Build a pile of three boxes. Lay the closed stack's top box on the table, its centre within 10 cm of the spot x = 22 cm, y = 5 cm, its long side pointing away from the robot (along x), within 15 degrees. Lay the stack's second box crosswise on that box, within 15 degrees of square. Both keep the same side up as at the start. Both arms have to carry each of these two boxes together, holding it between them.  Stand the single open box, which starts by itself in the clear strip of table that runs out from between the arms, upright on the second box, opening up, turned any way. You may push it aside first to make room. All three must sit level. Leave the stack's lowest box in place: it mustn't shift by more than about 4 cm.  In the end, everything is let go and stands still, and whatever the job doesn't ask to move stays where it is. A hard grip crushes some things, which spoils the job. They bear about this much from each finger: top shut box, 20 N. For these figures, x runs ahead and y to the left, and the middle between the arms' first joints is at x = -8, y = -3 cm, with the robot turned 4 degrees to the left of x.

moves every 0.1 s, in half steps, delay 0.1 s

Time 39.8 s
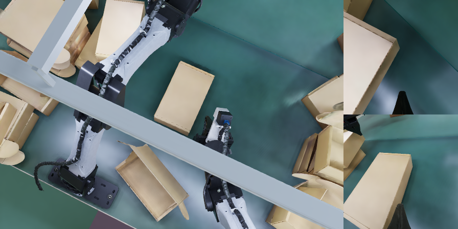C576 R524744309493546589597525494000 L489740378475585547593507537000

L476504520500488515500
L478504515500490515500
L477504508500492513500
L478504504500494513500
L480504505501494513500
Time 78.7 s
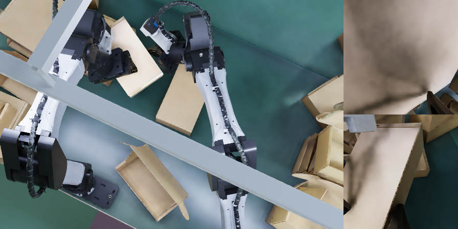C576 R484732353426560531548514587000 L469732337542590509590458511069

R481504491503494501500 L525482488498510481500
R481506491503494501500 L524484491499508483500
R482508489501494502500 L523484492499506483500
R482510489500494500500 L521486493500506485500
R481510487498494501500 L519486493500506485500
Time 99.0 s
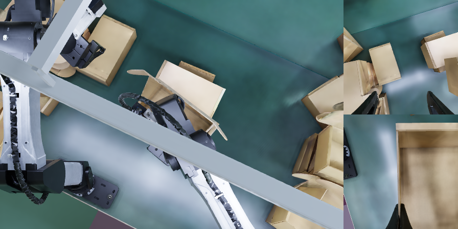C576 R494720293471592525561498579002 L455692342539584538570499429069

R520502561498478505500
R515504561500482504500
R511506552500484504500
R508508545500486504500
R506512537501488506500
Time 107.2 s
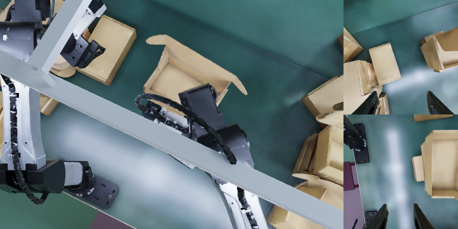C576 R502697286466592520552500585037 L455692342539584538570499429069

hold
hold
hold
hold
hold
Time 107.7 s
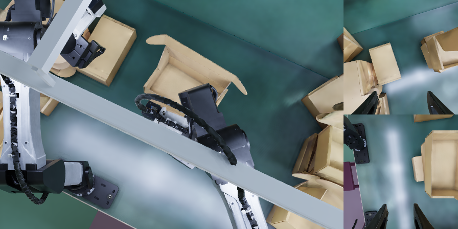C576 R502697286466592520552500585037 L455692342539584538570499429069

hold
hold
hold
hold
hold
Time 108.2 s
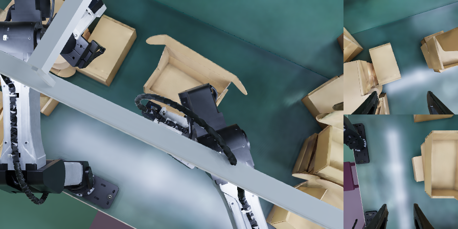C576 R502697286466592520552500585037 L455692342539584538570499429069

done
